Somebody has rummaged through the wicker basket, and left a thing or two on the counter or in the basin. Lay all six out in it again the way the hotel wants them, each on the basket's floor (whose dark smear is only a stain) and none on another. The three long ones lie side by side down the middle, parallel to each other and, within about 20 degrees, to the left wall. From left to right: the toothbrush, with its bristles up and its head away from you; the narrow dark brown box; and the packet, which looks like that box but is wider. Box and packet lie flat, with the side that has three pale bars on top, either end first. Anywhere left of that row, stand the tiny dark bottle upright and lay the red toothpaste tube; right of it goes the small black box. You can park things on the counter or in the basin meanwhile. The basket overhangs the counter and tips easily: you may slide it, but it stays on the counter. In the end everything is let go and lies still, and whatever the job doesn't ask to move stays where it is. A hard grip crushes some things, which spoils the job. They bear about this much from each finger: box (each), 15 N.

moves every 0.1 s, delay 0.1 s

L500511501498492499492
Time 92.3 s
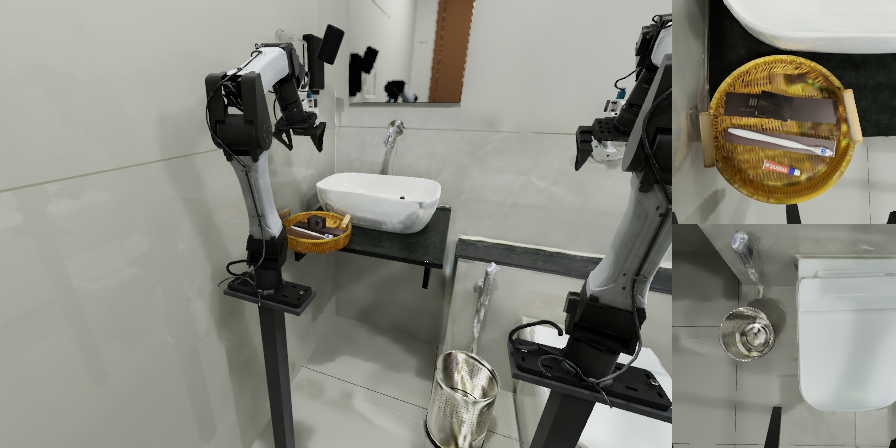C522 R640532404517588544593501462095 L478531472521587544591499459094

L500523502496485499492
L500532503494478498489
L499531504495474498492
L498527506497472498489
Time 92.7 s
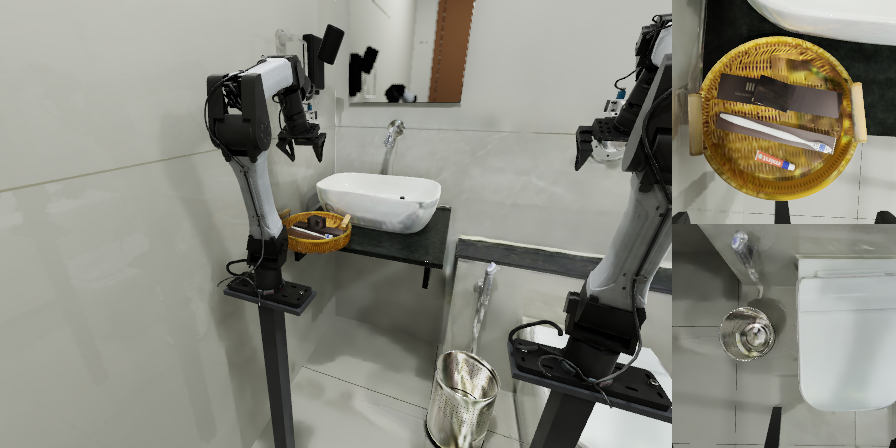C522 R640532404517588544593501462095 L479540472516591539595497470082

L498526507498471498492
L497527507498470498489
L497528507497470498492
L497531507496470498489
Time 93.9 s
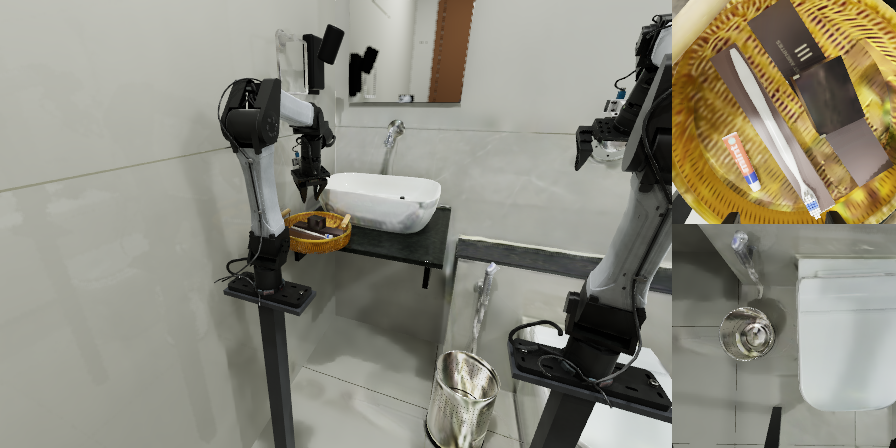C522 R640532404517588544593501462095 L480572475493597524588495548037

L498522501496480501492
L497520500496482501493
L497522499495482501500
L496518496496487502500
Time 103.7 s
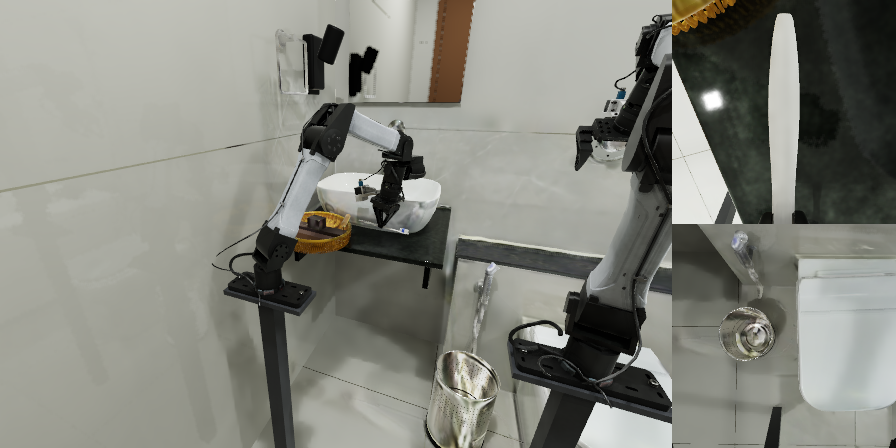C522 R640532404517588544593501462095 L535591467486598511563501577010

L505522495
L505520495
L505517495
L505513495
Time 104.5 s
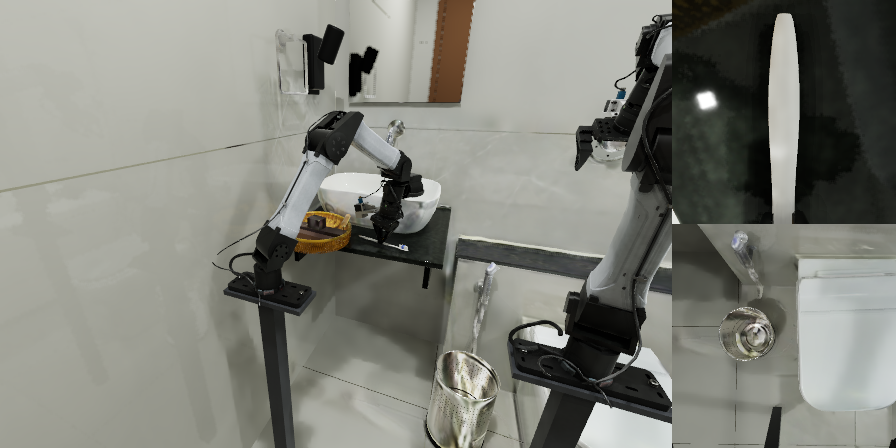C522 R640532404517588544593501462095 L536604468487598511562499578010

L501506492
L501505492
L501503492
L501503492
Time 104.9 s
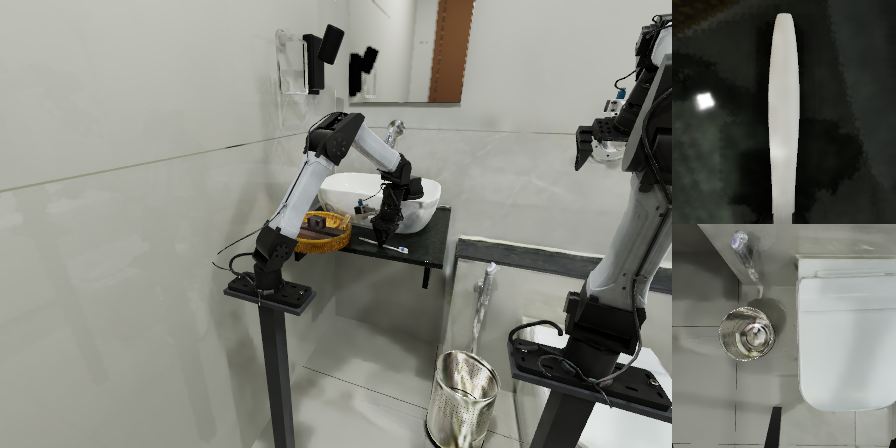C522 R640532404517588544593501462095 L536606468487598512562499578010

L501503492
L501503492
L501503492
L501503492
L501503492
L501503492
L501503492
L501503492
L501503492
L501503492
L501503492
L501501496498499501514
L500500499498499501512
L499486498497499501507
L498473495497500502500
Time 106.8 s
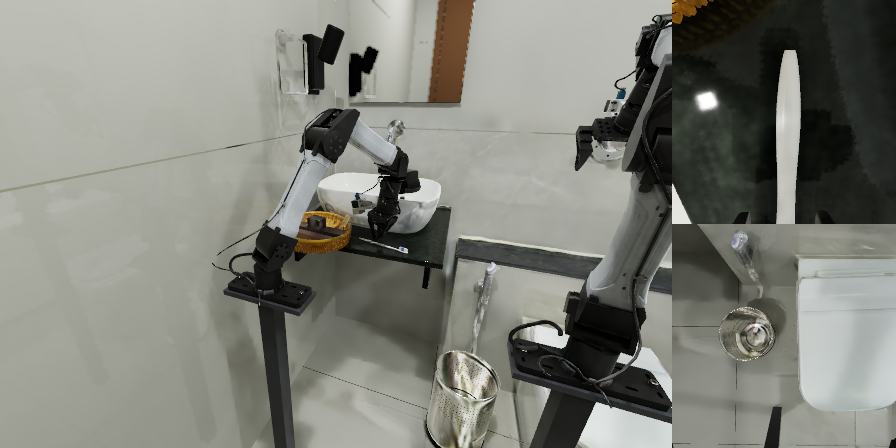C522 R640532404517588544593501462095 L531599470486598511560499580032

L443443491498498501510
L448458488497500502506
L452469486496500503500
L465478487496501502500
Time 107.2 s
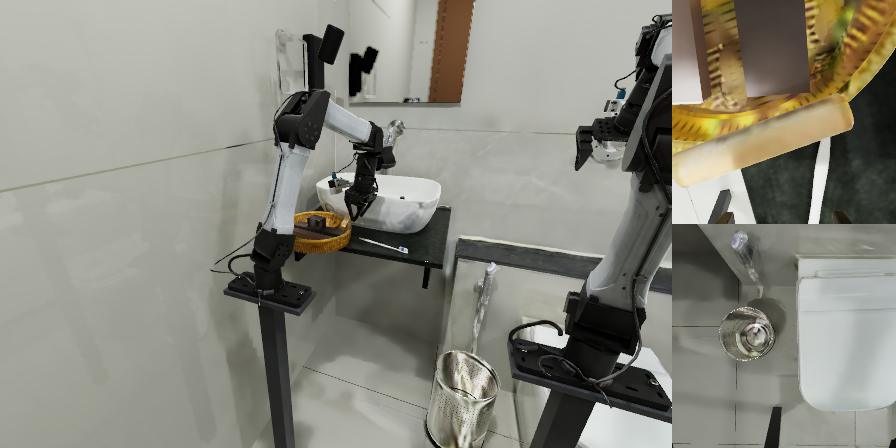C522 R640532404517588544593501462095 L515584472487599511556498583044

L465481489
L462483490498501500500
L454483490499499500500
L466483492
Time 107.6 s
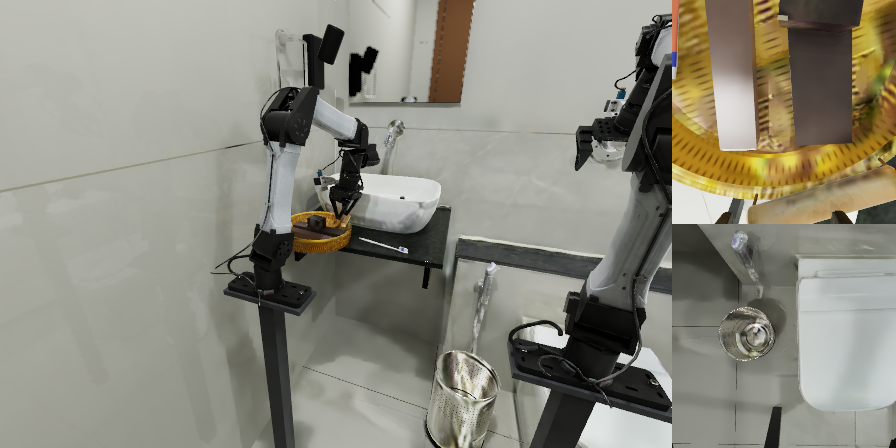C522 R640532404517588544593501462095 L502582471485599508554502584044

L473493493
L477503494501502499500
L479507495
L488507499
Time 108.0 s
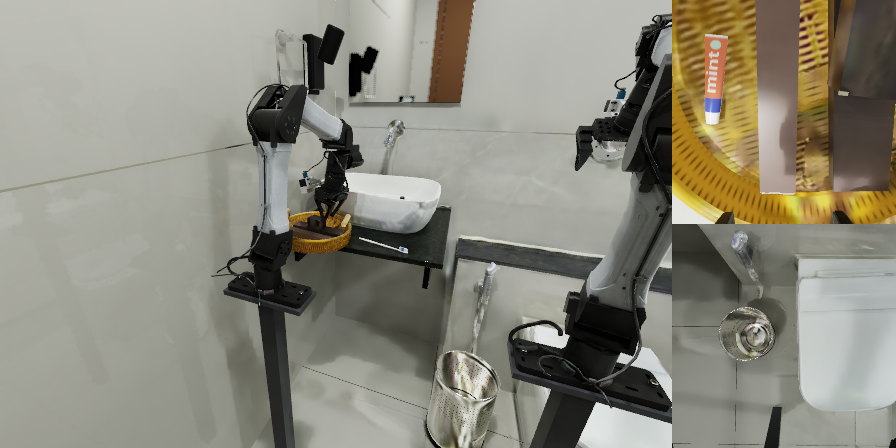C522 R640532404517588544593501462095 L492584469484598506552504585044

L498505501503502497500
L502504501503502497500
L503503500503501498500
L503501500503501498500
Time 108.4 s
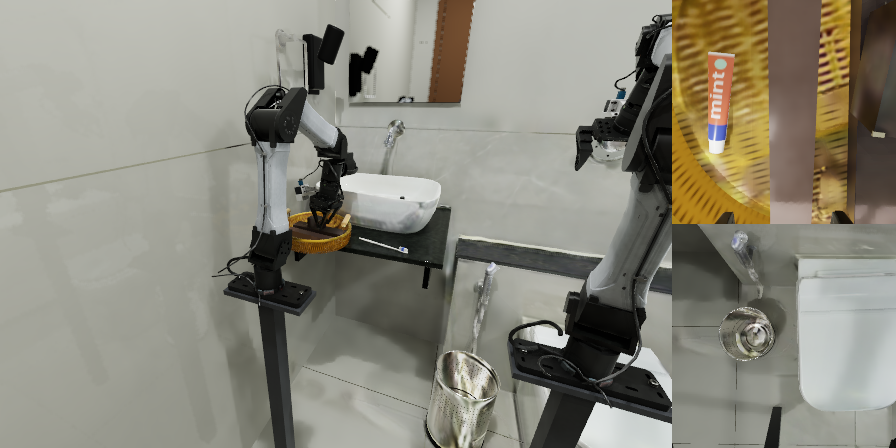C522 R640532404517588544593501462095 L490589469484599506553503585044

L502501499
L501501499
L501501499
L501502498
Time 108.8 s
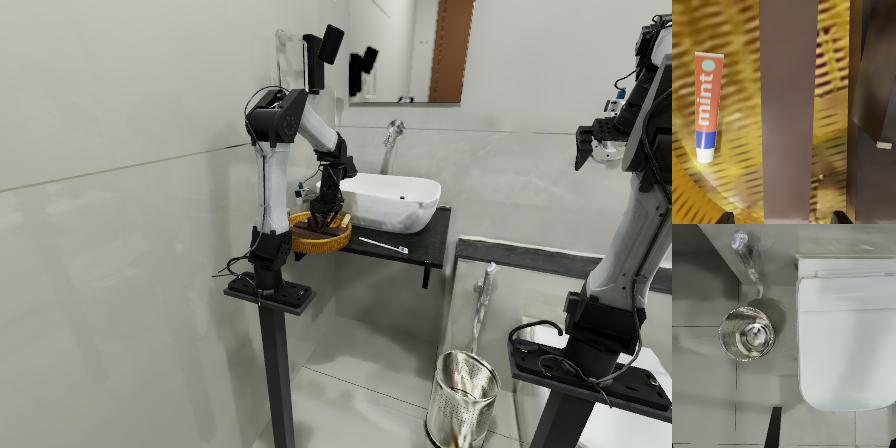C522 R640532404517588544593501462095 L490592470485599508553502585044

L501500498
L501498497
L501496498
L500496497
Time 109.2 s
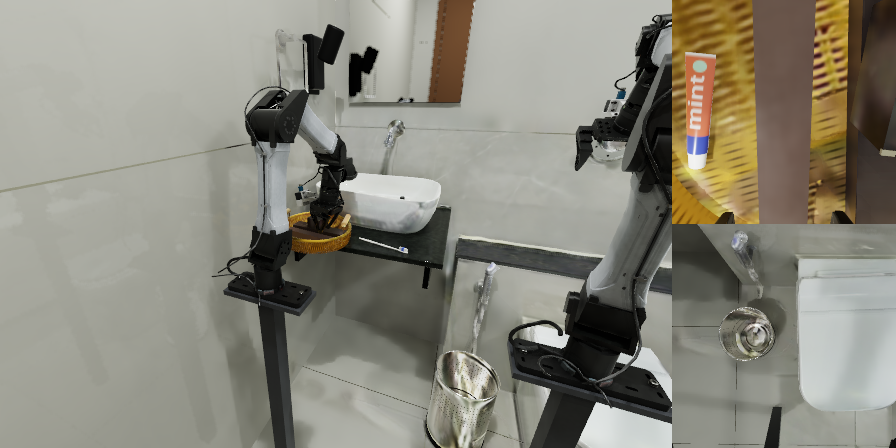C522 R640532404517588544593501462095 L490593470486599509553500585044

L500495496
L500495496
L500496496
L499496496
L499496497
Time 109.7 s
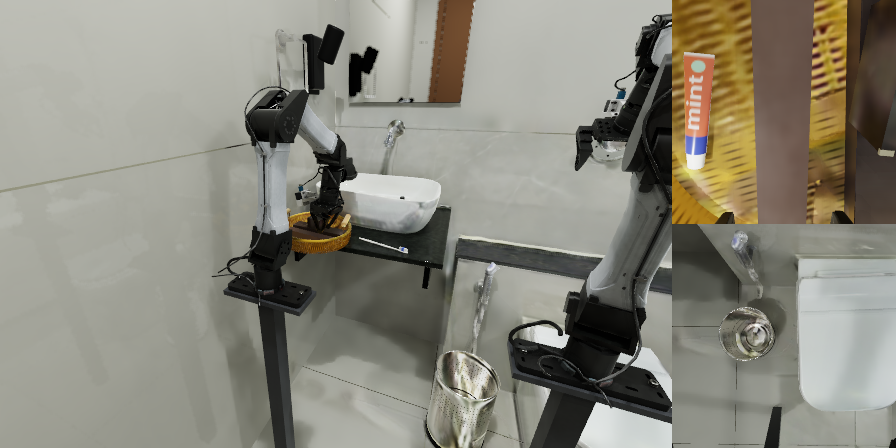C522 R640532404517588544593501462095 L490593470485599509553500585044

L500496498
L501496499
L501496501
L502496501
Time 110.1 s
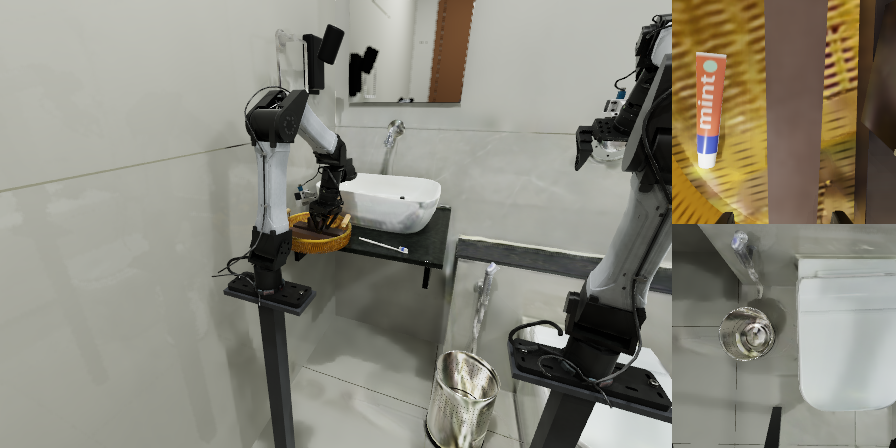C522 R640532404517588544593501462095 L489593469485599507553502585044

L502496502
L502497502
L502498502
L502499502
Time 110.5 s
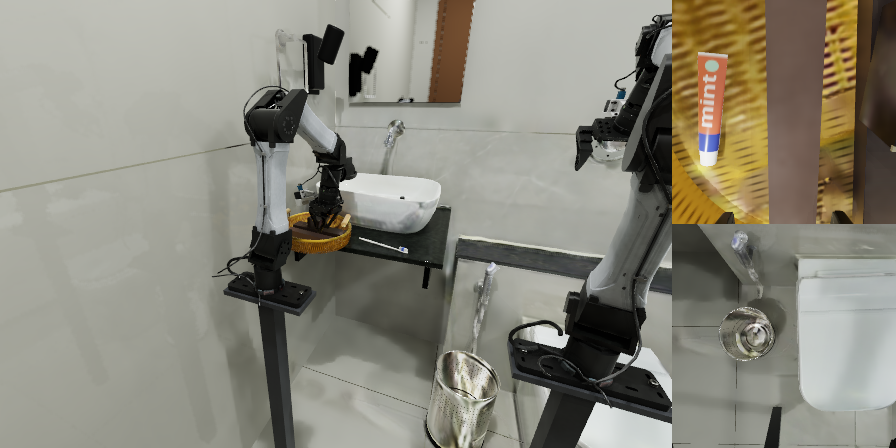C522 R640532404517588544593501462095 L489593469485599508553502585044

L501499502
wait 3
L500508502
L499515503
L499520504
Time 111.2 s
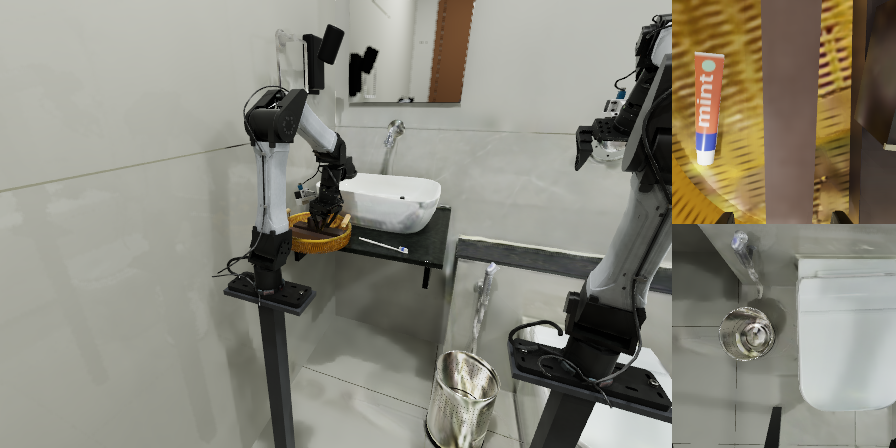C522 R640532404517588544593501462095 L490592470486599509553500585044

L498521502
L497523500
L497523499
L496523498
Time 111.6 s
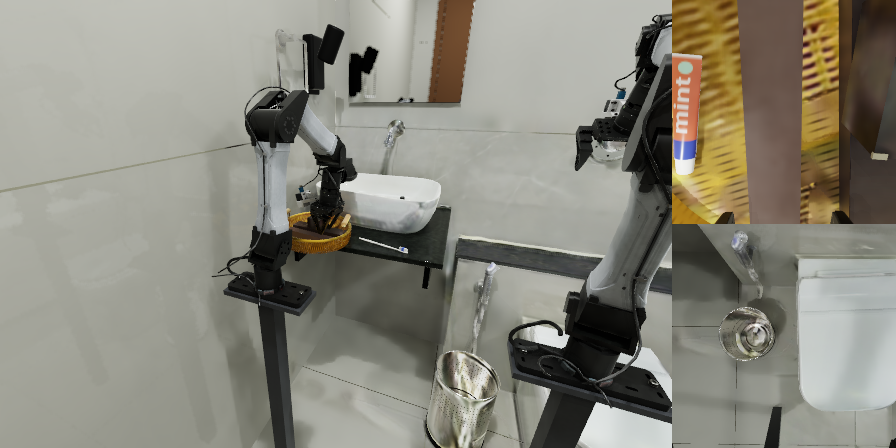C522 R640532404517588544593501462095 L491595471487599511554498584044

L496523497497500501500
L496523497
L496523497
L496521497497499501500
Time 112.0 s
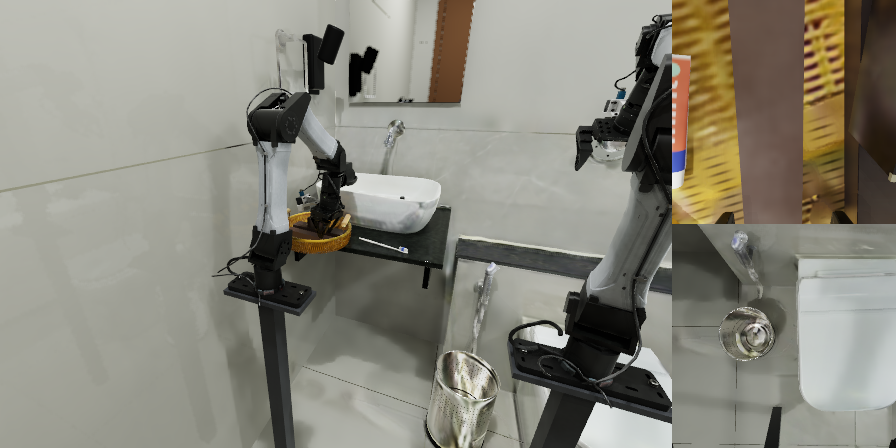C522 R640532404517588544593501462095 L491598471487599510554498584044

L496518497498499501495
L495515497498499501495
L495513497497499502495
L495512496497499502495
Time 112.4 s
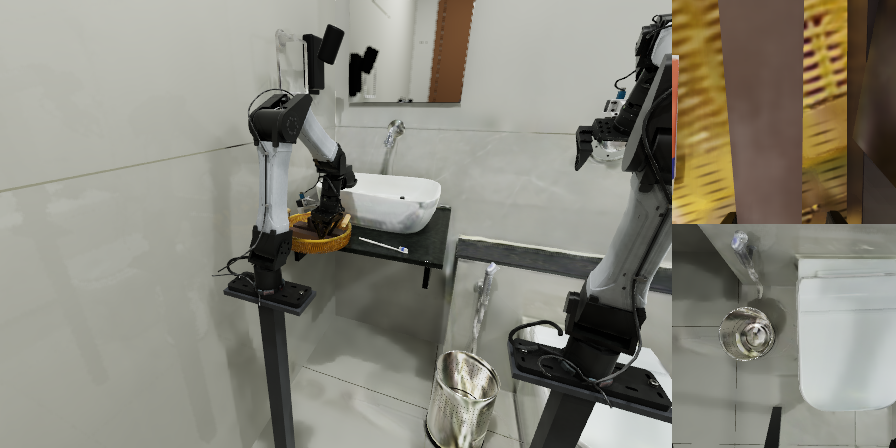C522 R640532404517588544593501462095 L491600471488599511554498584039

L495512496497499502495
L495510497498499501495
L496507498499499501495
L498503499499500500495
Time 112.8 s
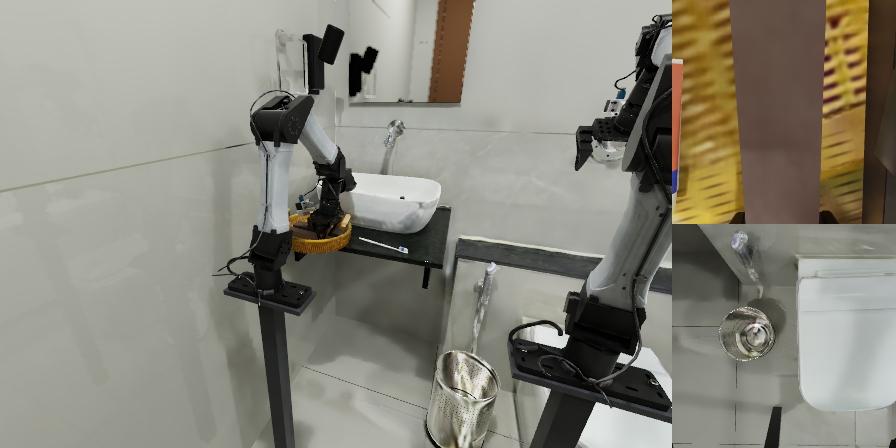C522 R640532404517588544593501462095 L490602470486599509554500584032

L500501500500500500495
L500501500500500500495
L500500499
hold
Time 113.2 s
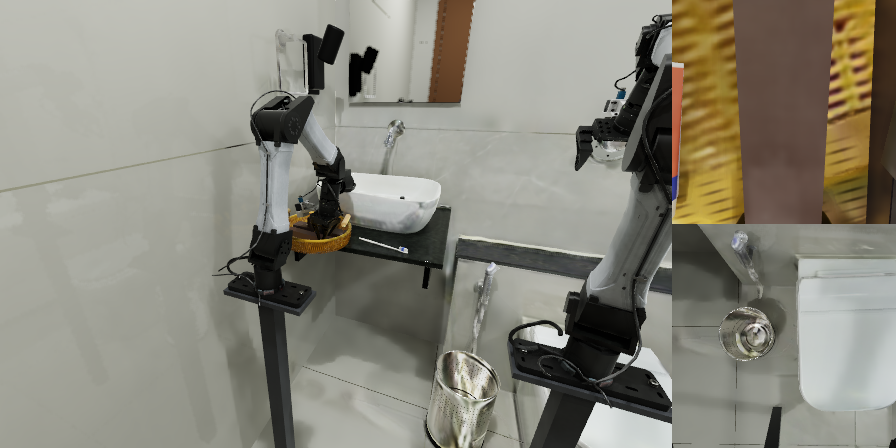C522 R640532404517588544593501462095 L489603470486599508553500585027

hold
L500500499500500500495
L500500499500500500509
hold
hold
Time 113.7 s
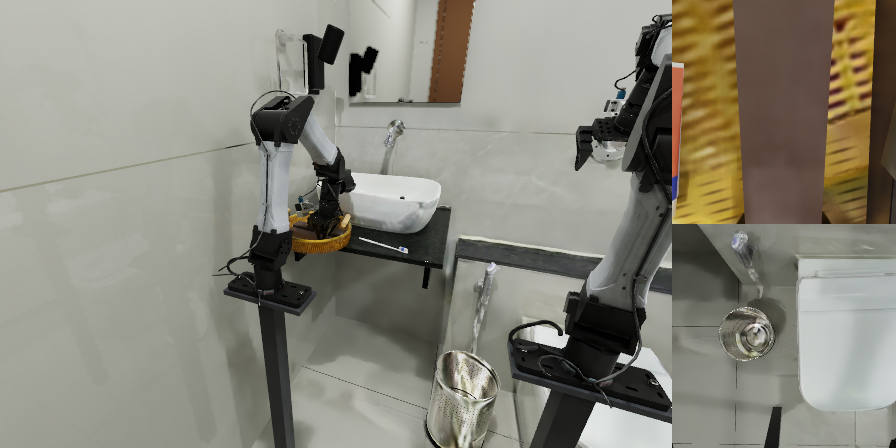C522 R640532404517588544593501462095 L489603470486599508553500585027

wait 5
R487502502502501508500 L500485500
R474505504504503515500 L500470500
R475505504503502515500 L500471500
R470504503504502517492 L503459502
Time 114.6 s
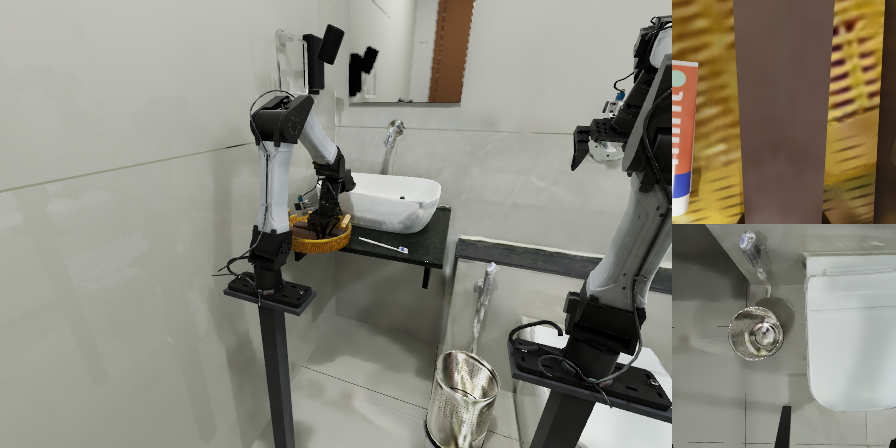C522 R637533405512589544592507461095 L489601470485599507553502585027

R469502503505503518492 L504453501
R467503503505503518495 L504452500
R464502503505503520500 L505448498502502493500
R463501504506504521500 L506448494502504488500
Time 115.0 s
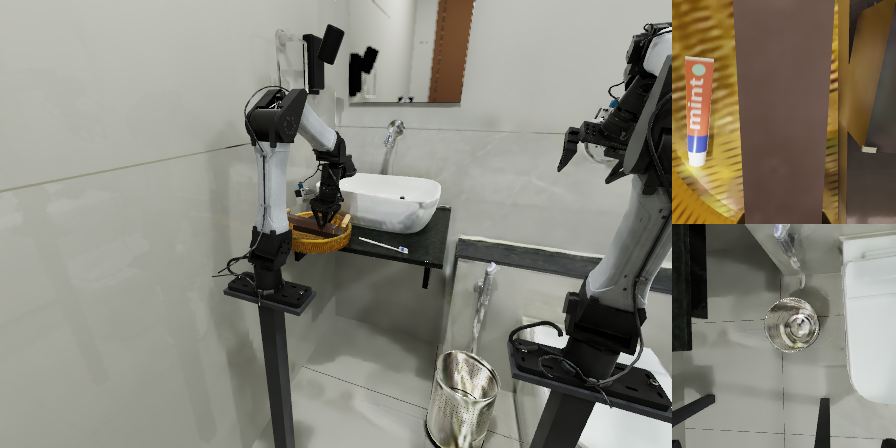C522 R630536406500588547588522459088 L490590471487599509553500584027

R468500504506504519500 L505454493502505487500
R464500506507504521492 L513458490504507483500
R461499508508504523492 L522464485504508479500
R456500509509504526492 L531467479505510476500
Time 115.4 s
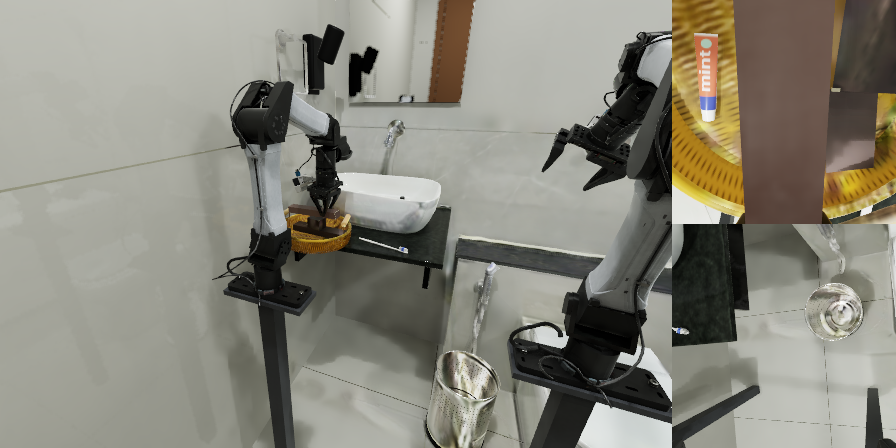C522 R620538407486585550581539456083 L492578469500599512556490582027

R455499510510505528500 L535471475505510474500
R455497511510506528494 L539474475506511473500
R456495512510506528500 L542474478507511472500
R456494513510506529494 L543473480507511471500
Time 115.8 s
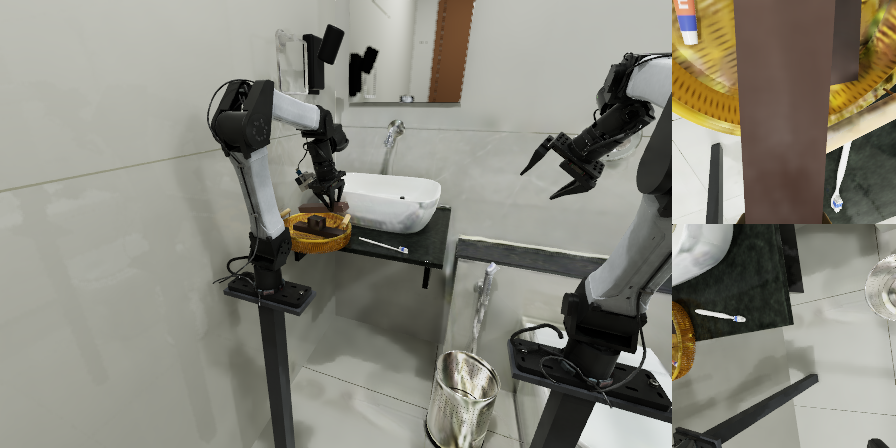C522 R607541408468577556566560455075 L499572460524596514559475577027

R457494514510506529495 L544471482508511471500
R458493514511506529493 L544470482507511471500
R459491515511506529500 L544468482507512471500
R460489516512506529494 L543467483507512470500
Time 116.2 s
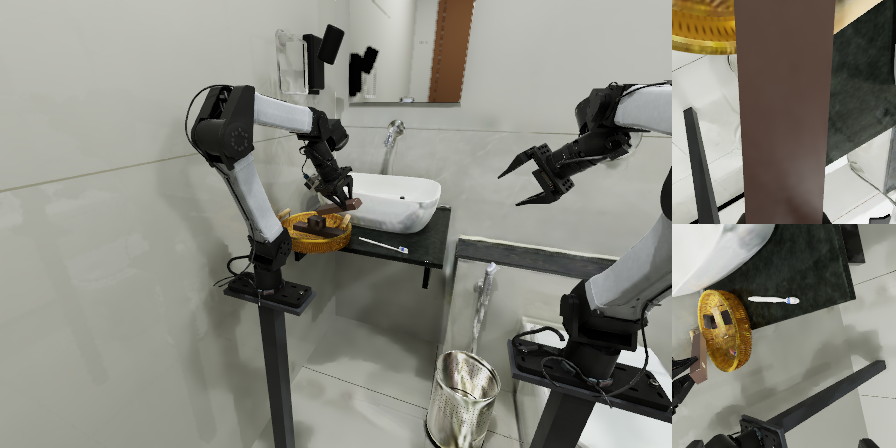C522 R594545410453563562545577455067 L509567451547587513559458569027

R460487516512506529500 L542467483507513470500
R461486517512506529494 L541466483507514471500
R462483517512507529500 L542464483508515471500
R464482518512508528494 L541462483508517471500
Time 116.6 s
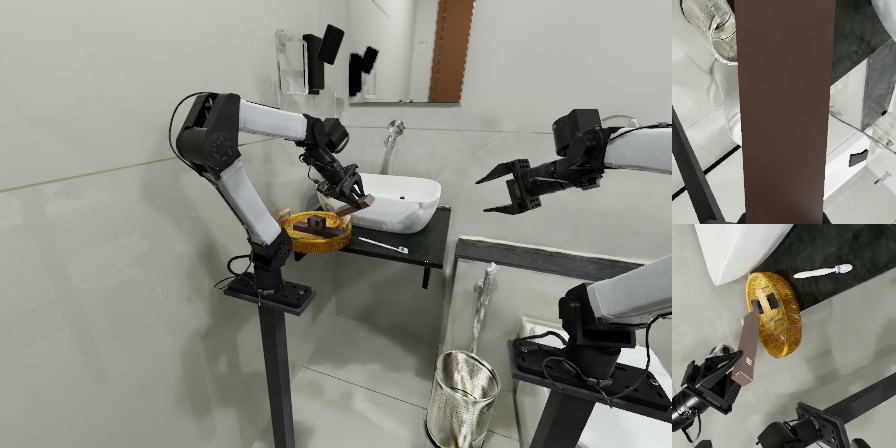C522 R580549412441545567521589458060 L519563444567574509555443561027

R467480519513510528500 L540461483508518470500
R468479520514511529493 L539459483508518470500
R470477520514512530495 L538458481509519470500
R483473517513511523500 L538457480509520470500
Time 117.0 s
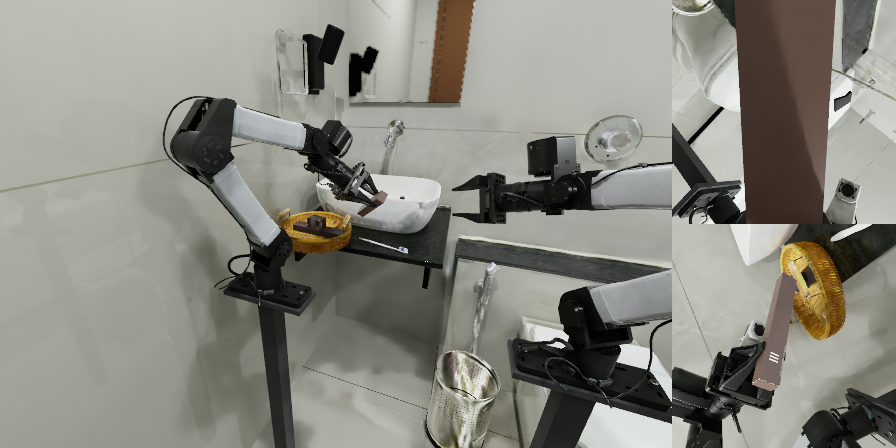C522 R566553414435528570497592461053 L528560438582557498550431552027

R497468515512510516500 L536455480510520470500
R506466512512509510500 L527460487508515476500
R506474508510506506500 L525463488508515477500
R504482505507504503500 L523465488507514479500
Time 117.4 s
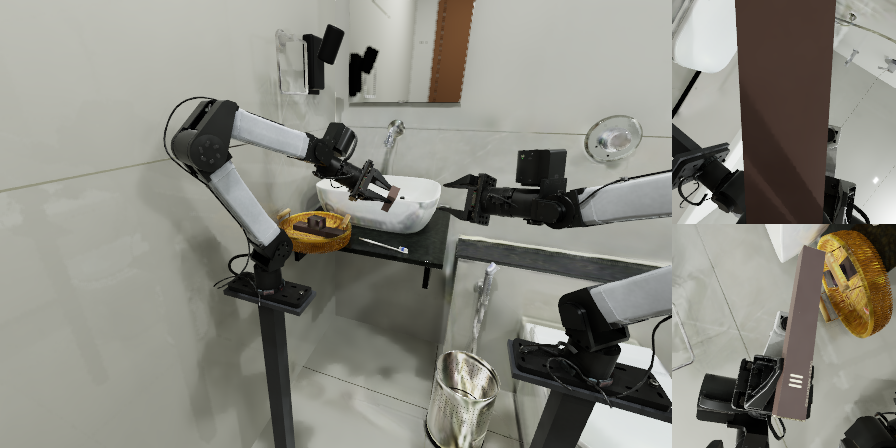C522 R562549417437515576482593467052 L536554433591540487542420542027

R503486503505502502500 L523468485507514480500
R502490502504501501500 L517470489506511483500
R501493501 L514470491506510484500
R501495500 L513472492506509485500
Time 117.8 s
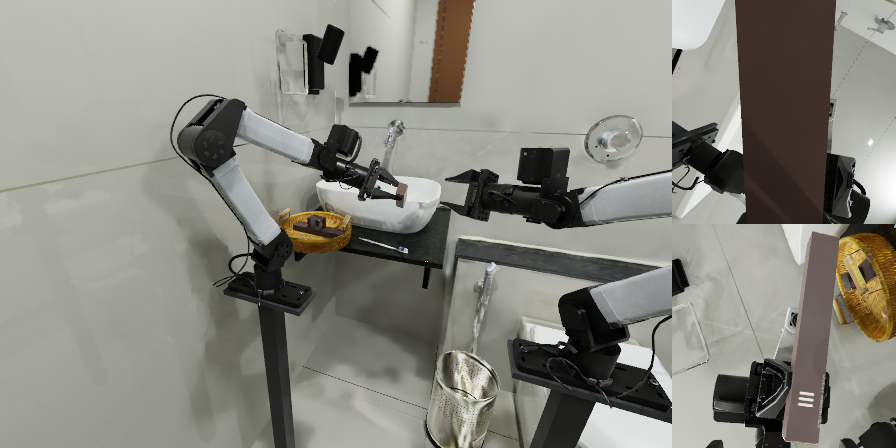C522 R563547418438510578479593471052 L541551429593530478536414537027

R501497500 L512474491506509486500
L511476491506508486500
L511476492506508487500
L511476492505508487500
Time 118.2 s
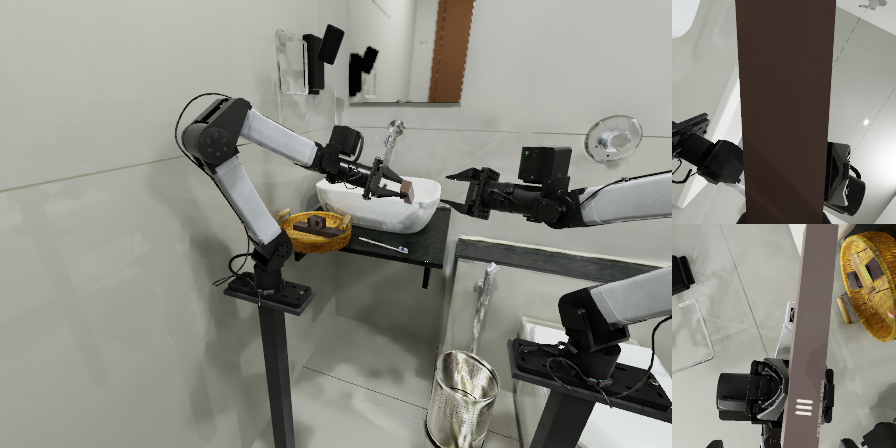C522 R563545418438509578479594473052 L544549428593524473532412534027

L510476492505508487500
L507477494505506488500
L505479495505505490500
L504480496505504492500
